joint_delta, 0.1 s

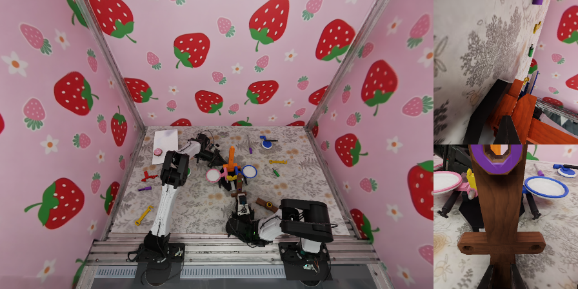R joints 79 106 29 26 64 46, 211 -50 30, 94 7 -34, 9 -99 5, 17. L joints -16 148 116 -52 68 -17, 431 17 38, -22 -90 -38, 9 -41 91, 0. Camera -118 62 886, 63 0 -78, -1 -100 -1

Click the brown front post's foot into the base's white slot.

R492559498685519409483 L498489501485516503500
